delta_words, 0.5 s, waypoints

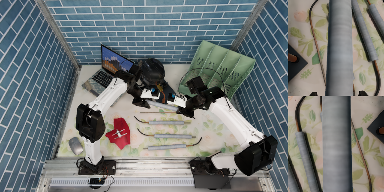R 171 739 348, -44 89 12, 29 1 96, 18. L 17 743 396, 61 77 -19, -27 -2 -96, 42. Camera 935, -1 86 51, 100 2 0

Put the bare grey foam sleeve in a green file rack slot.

R right 27 up 2 near 1 cw 3 close 18 L left 13 up 3 near 4 tipnear 1 cw 1 close 1
